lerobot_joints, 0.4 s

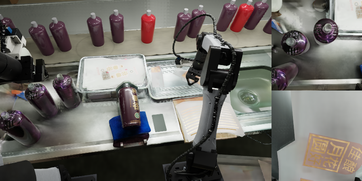R joints -19 138 116 -67 0 -71, 443 -380 18, 0 0 -100, 79 -62 0, 88. L joints 13 76 98 -84 7 12, 272 272 314, 48 -2 -88, -1 -100 1, 93. Camera -113 4 711, 59 -8 -80, -13 -99 1
{"right_j1.pos": -18.9, "right_j2.pos": 138.5, "right_j3.pos": 115.9, "right_j4.pos": -67.4, "right_j5.pos": 0.0, "right_j6.pos": -70.8, "right_grip.pos": 95, "left_j1.pos": 13.0, "left_j2.pos": 76.3, "left_j3.pos": 98.2, "left_j4.pos": -84.1, "left_j5.pos": 7.0, "left_j6.pos": 12.0, "left_grip.pos": 100}

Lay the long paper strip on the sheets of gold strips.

{"right_j1.pos": -18.9, "right_j2.pos": 138.5, "right_j3.pos": 115.8, "right_j4.pos": -67.4, "right_j5.pos": 0.0, "right_j6.pos": -70.8, "right_grip.pos": 87, "left_j1.pos": 13.0, "left_j2.pos": 76.3, "left_j3.pos": 98.2, "left_j4.pos": -84.1, "left_j5.pos": 7.0, "left_j6.pos": 12.0, "left_grip.pos": 100}
